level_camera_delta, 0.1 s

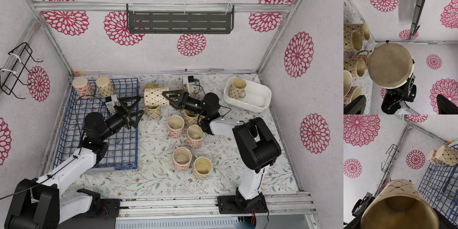R -19 659 495, -94 -14 30, 1 90 44, 78. L -122 646 435, 73 1 68, 0 -100 1, 91. Camera 913, 1 85 52, 100 -1 0

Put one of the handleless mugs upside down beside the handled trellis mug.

R502487497504500502458 L500503501499500500501
